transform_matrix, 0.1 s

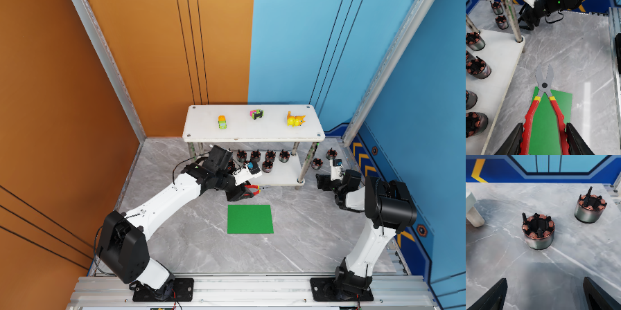R 464 -377 36, 88 7 -47, 7 -100 -1, 79. L 275 8 213, 14 -74 -66, -98 -20 1, 46. Camera -133 65 874, 66 0 -76, 0 -100 0
right matrix: 0.466 0.070 0.882 0.464 0.022 -0.997 0.068 -0.377 0.885 -0.012 -0.466 0.036; gripper: 0.079
left matrix: 0.136 -0.980 0.143 0.275 -0.646 -0.197 -0.737 0.008 0.751 0.008 -0.660 0.213; gripper: 0.046

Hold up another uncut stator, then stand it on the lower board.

right matrix: 0.432 0.096 0.897 0.477 0.041 -0.995 0.087 -0.372 0.901 0.000 -0.434 0.040; gripper: 0.080
left matrix: 0.136 -0.980 0.142 0.275 -0.646 -0.196 -0.738 0.008 0.751 0.009 -0.660 0.213; gripper: 0.045
